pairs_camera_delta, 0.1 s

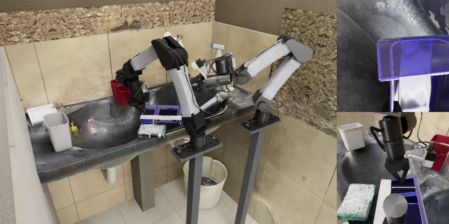R 85 -117 1178, -97 17 17, 7 -49 87, 8. L -127 -6 1289, 18 75 64, 98 -7 -20, 2. Camera 663, 0 -87 -49

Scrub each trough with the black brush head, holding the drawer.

R: position x=+10 y=+3 z=+2 rotation rx=-0.4 ry=+0.8 rz=-0.6 grip=-8 | L: position x=+0 y=+0 z=+0 grip=-2
